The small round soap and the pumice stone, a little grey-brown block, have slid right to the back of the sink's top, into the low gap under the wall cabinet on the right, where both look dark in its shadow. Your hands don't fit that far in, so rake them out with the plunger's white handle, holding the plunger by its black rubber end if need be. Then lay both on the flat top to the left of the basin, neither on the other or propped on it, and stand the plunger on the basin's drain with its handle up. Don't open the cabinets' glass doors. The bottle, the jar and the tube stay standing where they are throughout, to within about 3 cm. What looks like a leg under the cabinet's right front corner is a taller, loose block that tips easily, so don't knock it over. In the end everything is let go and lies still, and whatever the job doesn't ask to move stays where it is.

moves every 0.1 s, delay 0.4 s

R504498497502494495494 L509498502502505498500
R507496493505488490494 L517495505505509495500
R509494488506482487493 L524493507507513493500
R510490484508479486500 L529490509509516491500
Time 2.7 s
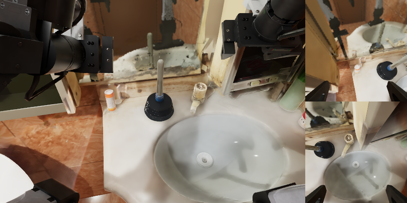C548 R552560343502590544600500495093 L465559346502557582600504495092

R510487483509477486492 L532486509511518490494
R510489483508477485494 L533483509513518490494
R509492483507476485494 L534489508513521492490
R508493483507476485500 L535495507513524494494
R507493483507476485492 L536501507514527495491
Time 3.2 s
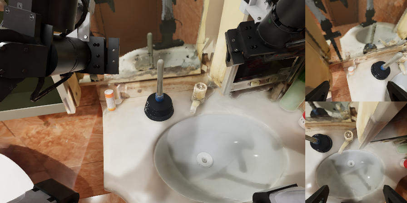C548 R553560339502588547599491512083 L470560347513555583599499485091

R507492483507476486493 L538501506514528496494
R507492483507475486493 L539500506515529496491
R506494483506475487500 L540498506516530495494
R503494482506474487493 L539504510516528496492
R501495481506473488494 L538509511515527497494
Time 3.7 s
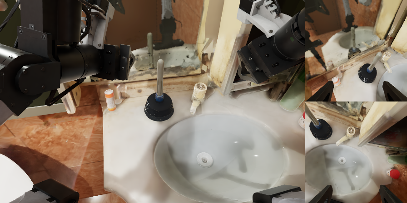C548 R555559331501585552588475539071 L481564349537548580592494461077

R499496480506472489493 L535511516515523497500
R499497479505472490500 L530510520515518497500
R496497485504478493500 L521501517514512497500
R498498489503483493500 L514501512510508498500
R500500491502487493500 L509501509507505499500
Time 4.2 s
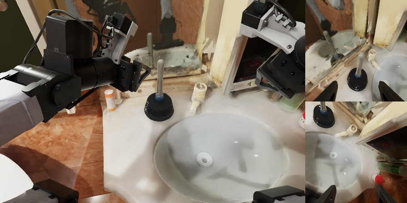C548 R558557324499582558569458560061 L494573351561540568576496435065

R504500491502491493500 L506508507503503500500
R502500492501494495500 L504510504
R501500493501494496500 L503510503501502501500
R502499493501495497500 L503508503501502501500
R503499493501496497500 L503509504
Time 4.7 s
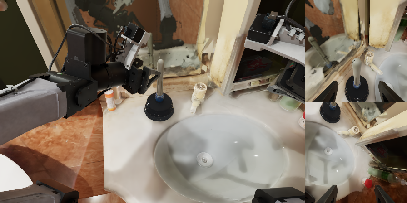C548 R559555321496578562550448569058 L500579357568536563568500427065

R502499493501496498500 L503509503501502501500
R500499493501496498500 L503508503501501500500
R500499492501497498500 L503507503501501500500
R500500492501497498500 L503507503500501501500
R500500493501497499500 L502506503
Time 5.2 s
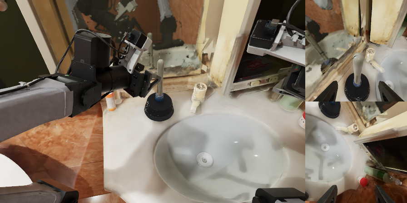C548 R561555320498578563544444571058 L500584358568539562568499426065

R500501494 L502503502
R499501494 L501501502
R497500494 L501500502
R497501495 L501500502
R498501496 L501500502
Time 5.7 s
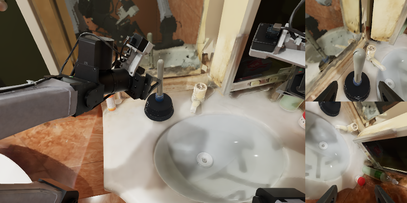C548 R562555319499577564540442571058 L501587358567541561568498426065

R499501496 L501500502
R499501497 L500500502
R499501498
hold
hold
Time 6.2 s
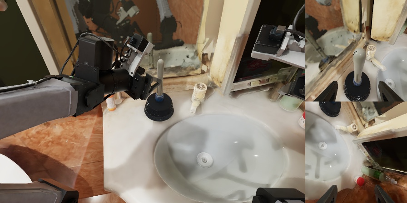C548 R562554318498576565539441570058 L501587359568541561568498426065

hold
hold
L506503504500500500494
L511506509500500500494
L514507512500500500492
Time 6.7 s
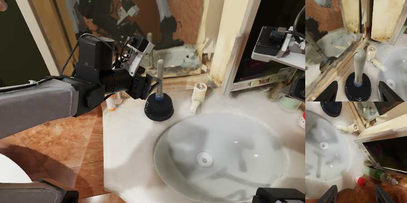C548 R562554318497576565539441571058 L501587359568540562567500426065

L514502513501499499495
L512494513503499498500
L509487512504498498500
L508485512504498497494
L509485513503498497494
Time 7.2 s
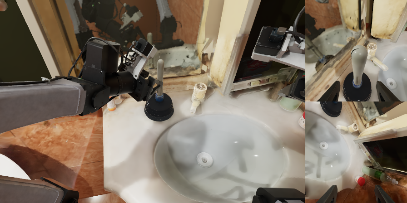C548 R562554318497576565539441571058 L503593360568543559566499425057

L510486514503498497500
L511486514503498497500
L511485514503498497500
L509483512503498497500
L507482511503498497500
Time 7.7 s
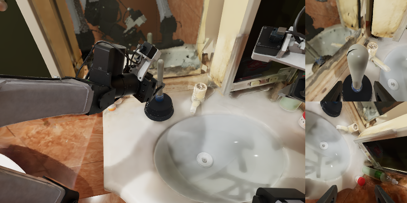C548 R562554318497576565539441571058 L505595362568544559566499425050

L505482509503498497460
L505483508502498497460
L504484508502498497468
L505484508502498497482
L504485507502498497483
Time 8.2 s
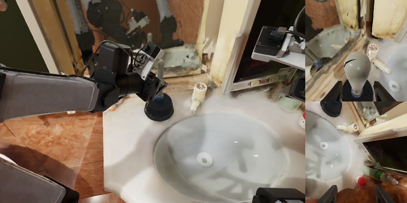C548 R562554318497576565539441571058 L507596364568543559566500425041

L503488505502499498484
L501494502501499499485
L500497501
hold
hold
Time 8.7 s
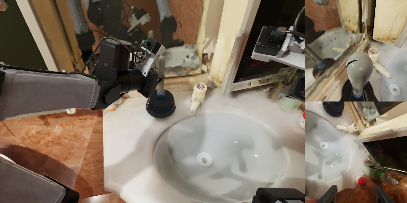C548 R562554318497576565539441571058 L508593365568541561567500426016

L500498500
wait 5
L501496492496503499490
L502493485492506498490
L502491478488508496490
L503491472486510495490
L504485475485509490490
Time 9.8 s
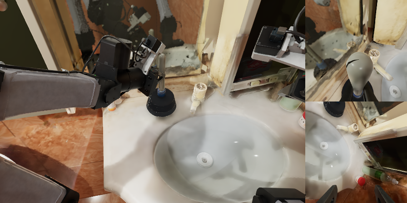C548 R562554318497576565539441571058 L508592366567541561568500426016

L504481479483507485490
L502481484482504481490
L500481487481503480490
L501485487480503480490
L502485488480503480490
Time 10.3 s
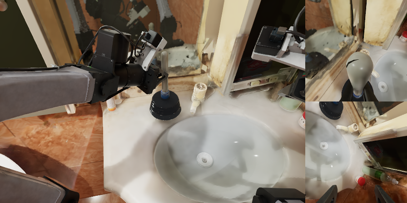C548 R562554318497576565540441571058 L510587361574543552562489422016

L502486488480503480490
L502487488479503479490
R496497503503497499500 L501490488479503480490
R492494505507493498500 L501494487478503481490
R488494504508490497500 L501500486476504482490
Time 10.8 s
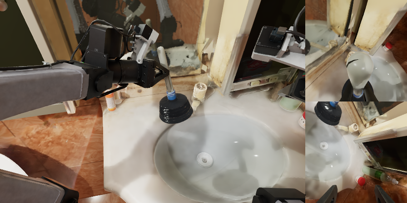C548 R562554318497576565540441571058 L511583358582538544557460428016

R487494505510489496500 L500505485474504483490
R486494506510488495500 L500511484472504485490
R487494506510488495500 L500517484470504486490
R488493506510489495500 L500519484469504487490
R488492506510489495500 L499520485469504487490
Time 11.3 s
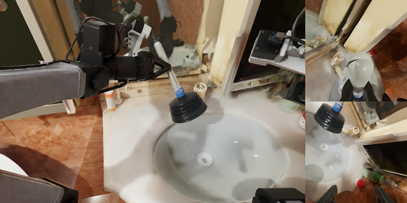C548 R559555317494574566535439571058 L512577356589528536545434441016

R487492505510488496500 L499519485469504488490
R487492506510488496500 L499519485469505488490
R486493505510488496500 L500519484468505489490
R484493505510487496500 L499519484468505489490
R484492505511487496500 L499518484469506489490
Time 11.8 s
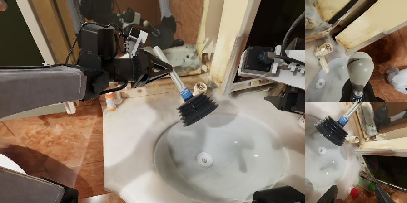C548 R553555316486570570521433571058 L513578353593523528532413463016

R485491505511488497500 L499517485469506490490
R485491505511488497500 L499516485470506490490
R484491505511488497500 L499515485471506490490
R483491504511487498500 L499515485472506490490
R483491504511487498500 L499515485472506490490
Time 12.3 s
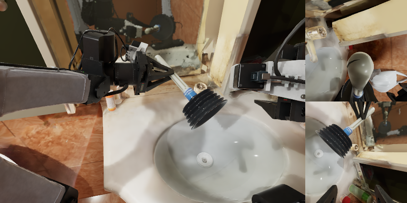C548 R548555315476566571507428569058 L514579351597518519520402491016

R483490504511487498500 L497519487472504493490
R481490503511486498500 L496523487471503496490
R485490504509490499500 L496522489477502498490
R486490503509491500500 L495525489478502499490
R487490503508492500500 L495527490478501500490
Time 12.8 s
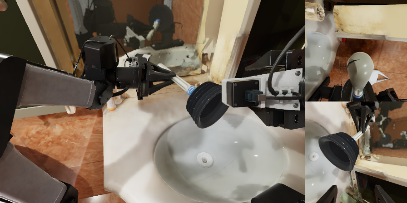C548 R542556314468562571495423564058 L516581349599510511508402519016

R487491503508491500500 L495528490478501501490
R490491504508493500500 L495526490481501501490
R491493503507493499500 L495522490486502501490
R491495501506493499500 L495522490488502501490
R490497499505492498500 L495520490490502501490
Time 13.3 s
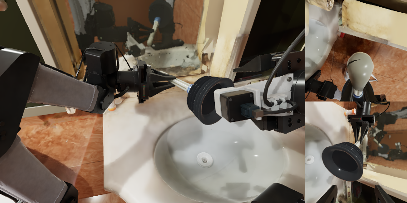C548 R537555313460559570485421559058 L516583348599509509505408539016

R491498499505492498500 L495519490491502501490
R494496501505494499500 L495519489492502502490
R496494502505496500500 L496516491493502501490
R495493502504497501500 L497510495496501501490
R494493502504497502500 L498506498
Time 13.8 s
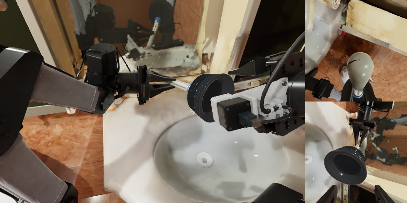C548 R535556313457559568479420556058 L516585348599510509504411546016

R495493502504497502500 L498502499
R495494502503498502500 L499501500
R496495501502498501500
R496497501
R498498500
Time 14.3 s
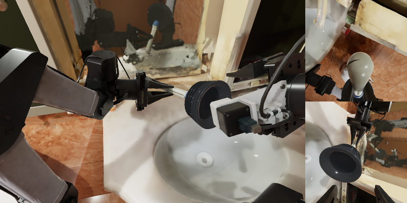C548 R535557312456559568476419554058 L515589346599511507506414551016

R498499500
hold
hold
hold
hold
